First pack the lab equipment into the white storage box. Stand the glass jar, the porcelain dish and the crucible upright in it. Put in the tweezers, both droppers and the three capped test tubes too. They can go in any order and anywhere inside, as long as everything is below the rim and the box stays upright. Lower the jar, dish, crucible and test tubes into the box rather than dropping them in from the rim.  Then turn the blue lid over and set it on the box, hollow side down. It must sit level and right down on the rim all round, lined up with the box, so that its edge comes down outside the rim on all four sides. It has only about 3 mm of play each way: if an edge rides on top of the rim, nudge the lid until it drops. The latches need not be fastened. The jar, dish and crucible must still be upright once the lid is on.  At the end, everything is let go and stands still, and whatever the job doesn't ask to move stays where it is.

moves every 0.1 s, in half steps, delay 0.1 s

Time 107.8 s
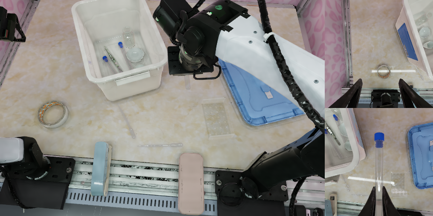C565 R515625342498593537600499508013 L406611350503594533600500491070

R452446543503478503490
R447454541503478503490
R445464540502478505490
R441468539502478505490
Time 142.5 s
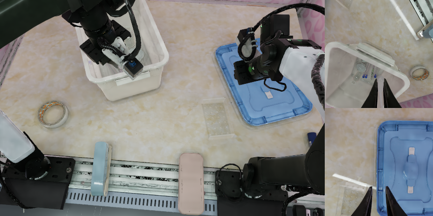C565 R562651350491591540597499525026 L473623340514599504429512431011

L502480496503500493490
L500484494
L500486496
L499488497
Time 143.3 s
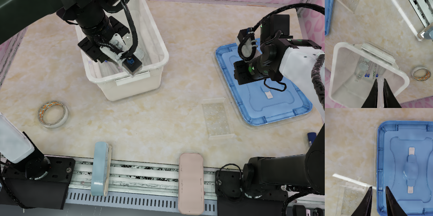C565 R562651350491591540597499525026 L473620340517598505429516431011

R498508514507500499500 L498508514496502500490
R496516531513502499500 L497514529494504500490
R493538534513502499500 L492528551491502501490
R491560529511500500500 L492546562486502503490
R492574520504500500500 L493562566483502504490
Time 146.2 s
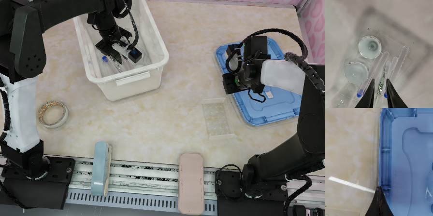C565 R560671354491591541597499524001 L468662371517598490433504426023

R498490499503498499500 L493504491497502501500
R498446499504498502500 L497452497501498498500
R498402499505498504500 L498410499501494498500
R499366482495502511500 L496370488492480493500
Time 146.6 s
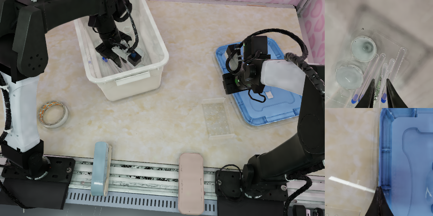C565 R559670352490592539597500524001 L467662370515598488433501426023

R499338480493506517500 L496348472486466488500
R485334479491512527500 L493362458478454485500
R472348467485520537500 L497378455475450481500
R462368467487520542500 L501402460478452480520
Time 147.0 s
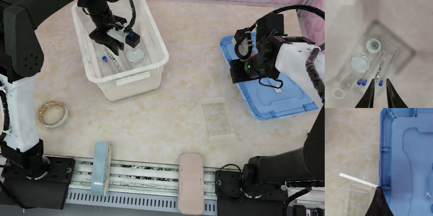C565 R558649350482592535597511520001 L467645369523596485447500415023

R458378476492522542500 L503420467480456481520
R458380487499522539500 L503428471483460482510
R455374499506522539500 L505428478486460481500
R453368505511520541500 L506426481489460480500
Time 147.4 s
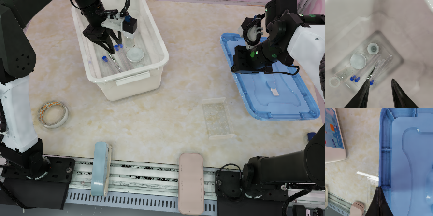C565 R552637347469590530595530507001 L466638367533593482465494406042

R455370505512518539500 L505428483489462478500
R453370505514518540500 L503430482489462478500
R452368502516518541500 L502432484489462478500
R452376500515516538500 L505438487490466481500
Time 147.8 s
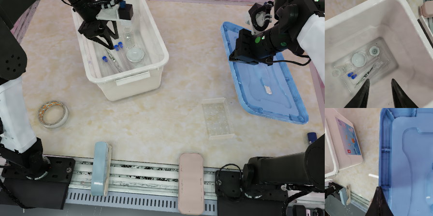C565 R548626348459585533590544499001 L466632366542589483480491402042

R454370503519514538500 L507436488491468479500
R452364506521514539500 L507436488491468479500
R454364507523512540500 L505438487491468479500
R453358505525512540500 L503434488491466479500
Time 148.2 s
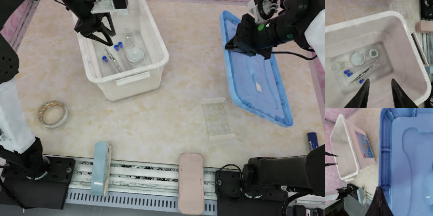C565 R542615349450578538582557491001 L466627365550585484495485401042

R454352503526512543500 L505432489491466479500
R454354503528510542500 L504436491491468479500
R454346503530510543500 L504436491491468479500
R454342501532508543500 L504436491491466479500
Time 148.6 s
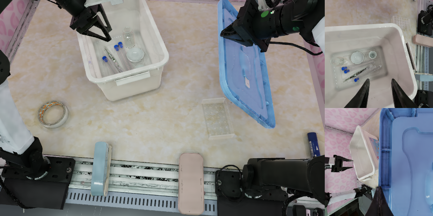C565 R536603349441567544569571485001 L465621363558580488512477403042

R457342500533508541500 L504436491491468479500
R458336496535506542500 L505432489492468477500
R460332492536506543500 L504432491492468477500
R469356492534502533500 L506444491494476483500
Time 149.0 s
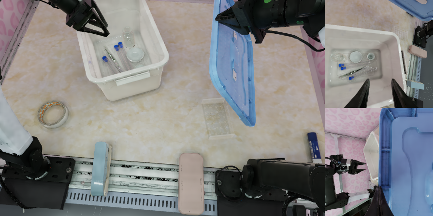C565 R531591350434555551555582483001 L464616362565576492526469408042

R471356491535502531500 L505446493496478483500
R471348491536504534500 L503444493495476481500
R468332489540508540500 L499436491491470479500
R476346486541504532500 L500440494497476481500
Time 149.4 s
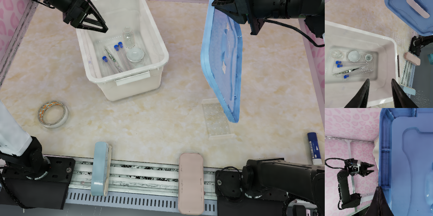C565 R527582351430546555543588481001 L463612362569572496535461415042

R481348484542504530500 L505442493499480482500
R483344484542506534500 L503442493495476481500
R473330482544508541500 L499436491491470479500
R480344481543506533500 L500440494497476481500
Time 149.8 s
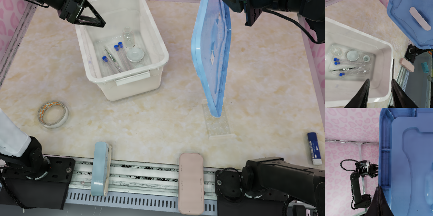C565 R524574351427536559532593484001 L463608361572569499542455421042

R490358481541506527500 L503444493500482483500
R493356480541508532500 L503442493497480481500
R486340477546508540500 L499438493491472479500
R487350473547506534500 L498442495497476481500
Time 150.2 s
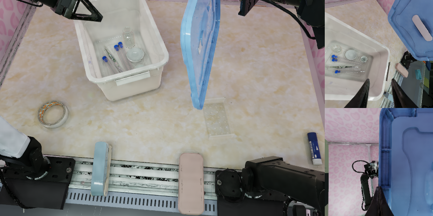C565 R520565351425524562520597487001 L462604360576565504548448429042

R496362472544506531500 L500444494500482483500
R498358473546508536500 L500438494498478480500
R489348469548508546500 L497432492492470477500
R479348468552508553500 L493420491489462474500
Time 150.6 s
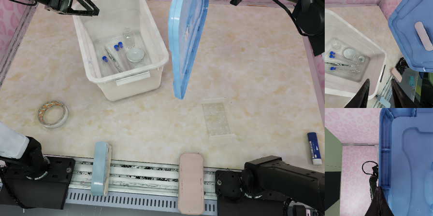C565 R516557351424509565506600493001 L461599359579561510554440442042

R492356467548508546500 L497428492496472479500
R498356469551510551500 L497426492495470476500
R496368472551512555500 L493430495490466477500
R486384477552512562500 L489426495486460475500
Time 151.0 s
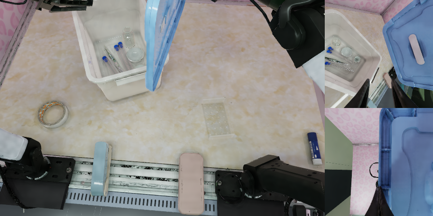C565 R510553352425495566492600498001 L460592358581556518558432455042

R482396469553508567500 L485416494489458474500
R490396466553510571500 L486414492490458472500
R496404466551512571500 L488434497492466477500
R500414463547512569500 L490454503494474483500
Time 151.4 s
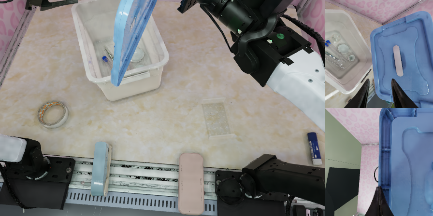C565 R499558352428478566474597504001 L458584356581551528557422474042

R504422465545512564500 L494470509500484489500
R509426467540512560500 L496478509505490493500
R524410467538510550500 L498474506510494496500
R529408466536510545500 L498474506514496497500
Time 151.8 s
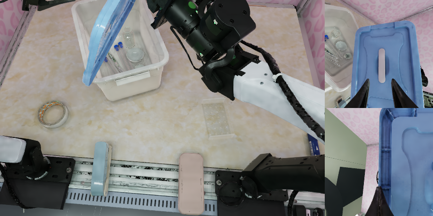C565 R490568353434465566460591509001 L457583356581549531555418485042

R531408467535508542500 L498474506516498498500
R524418467532506539500 L498476504513498499500
R518432471526504532500 L499482502511498500500
R519432473521502528500 L500488500506500500500
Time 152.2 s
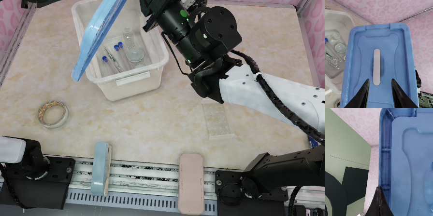C565 R488569354438458566455588513001 L457580357582547534554418482042

R524426473522502526500 L500494500
R526424474522502526500
R524426473521502524500
R521430474519502523500
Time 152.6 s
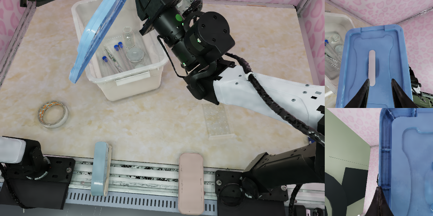C565 R487571354439459567454588512001 L457580357582546535554418481042

R519432475519500523500
R520432478519500523500
R522428477519500523500
R526422474521502524500
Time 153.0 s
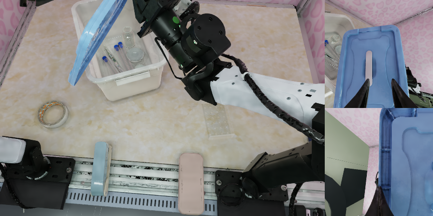C565 R485574355438460568455589510001 L457579357582546535554418480042

R528416473523502524500
R528416473523502524500
R528416473523502522500
R528416473523502522500
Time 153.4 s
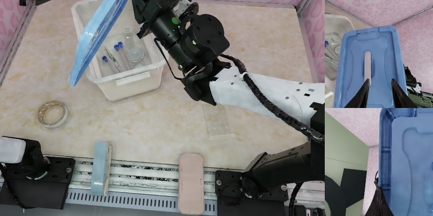C565 R486573354438460568454588511001 L457579357582546535554419480042

R528420475521502522500
R525426476520500521500
R522434477517500518500
R518442482514500514500
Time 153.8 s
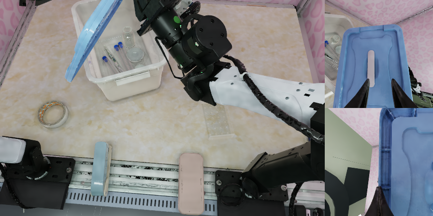C565 R487569353441454566450585515001 L457579357582546535555419480042

R514456486511500511500
R507476492507500505500
hold
R493514506495500496500
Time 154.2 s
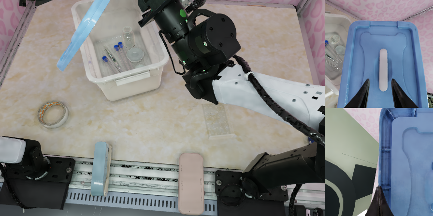C565 R490561350444445562444580521001 L457579357582546535555419480042

R493516506495500496500
R493516506495500496500
R493516506495500496500
R493516506495500496500
R493514506495500496500
R495514507
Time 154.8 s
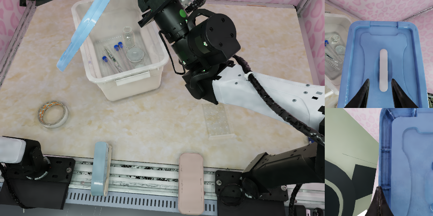C565 R489562351444446563445581520001 L457579357582546535555419480042

R496510505
R498508504
R499506502
R499504502
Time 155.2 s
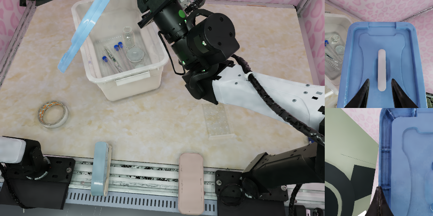C565 R489563351443447563446582519001 L457579357582546535555419480042

R499504502
R499504502
R499504502
R499504502
R499504502
R499504502
R499504502
R499504502
hold
R499504502 L512496513507494499500
L524492525512490496500
L543504526512490496500
L555512518510492496500
L551516508508494497500
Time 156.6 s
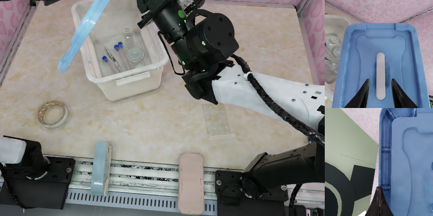C565 R489563351443448564446582519001 L463582359582546536554418480042

L542514504507494499500
L527508502504494500500
L520506499504496500500
L509502499504496500500
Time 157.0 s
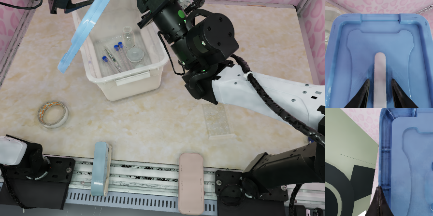C565 R489563351443448564446582519001 L469586359582546535555419480042

L503504499
L501500498
hold
L502496496
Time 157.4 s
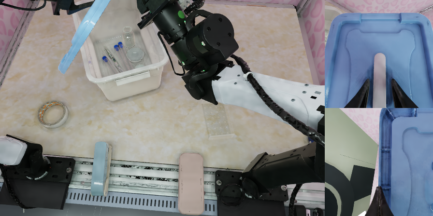C565 R489563351443448564446582519001 L470587359581547535555419481042

L502496494
L502498494
L504498495
L503498497
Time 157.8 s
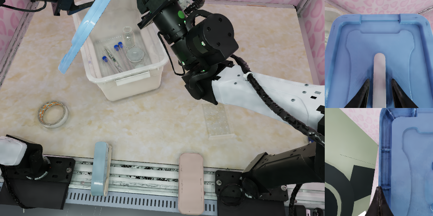C565 R489563351443448564446582519001 L470587359581546537555419480042

L505500498
L503502497498502499460
L503502499498502499460
L503500497498502499480
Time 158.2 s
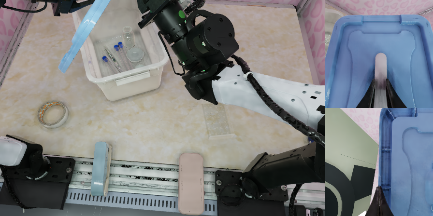C565 R489563351444447564446582519001 L470587359580546538556419480021

L504500495499504497480
L504500495499504497480
R498500499501500498516 L504500495
R498500499501500498516 L504500495
R498502499499500497512 L503498497
R493508501 L503496499
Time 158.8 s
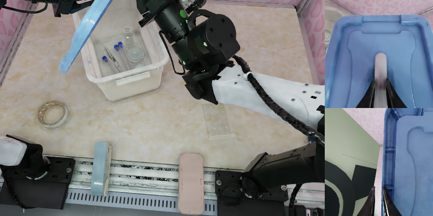C565 R490562351445446563444580521016 L470587358581546537555418482021

R493510501498498495500
R493510501498498495500
R512504487502498496500 L485490509501504503490
R532498474505498498500 L469484518499504502490
R547510465506498500500 L446482526495498511490
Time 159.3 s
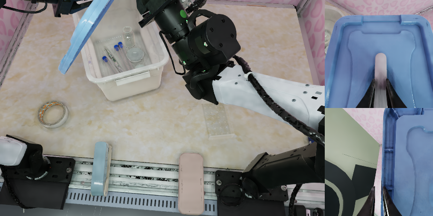C565 R490562349443446562445581520016 L470587358582546534554418480021

R554520464506498502500 L424484534494486521490
R549542470502496496500 L427498535493476534490
R540558477496494488500 L440516532492470542490
R535570484495492476500 L453532537489464547490
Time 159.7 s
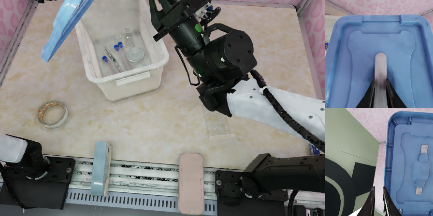C565 R497568344440448561447583519016 L461583363575554538563424484021

R531578489492490467500 L459538544490458550490
R527570498491490459500 L467540545494456552490
R520564504488488454500 L467540545498454553490
R516562509490486451500 L467540545500452554490
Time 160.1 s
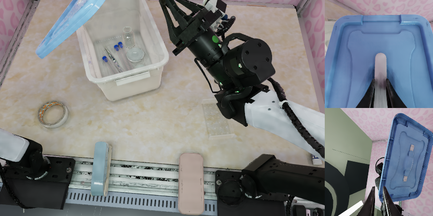C565 R503575343432458559458589516016 L461588367559568543578437493021

R515564510487484447500 L468540547503450555490
R516564515487482447500 L470540546506450554490
R516556515487482447500 L471540544506450554490
R520556515489480448500 L471538544509450553490
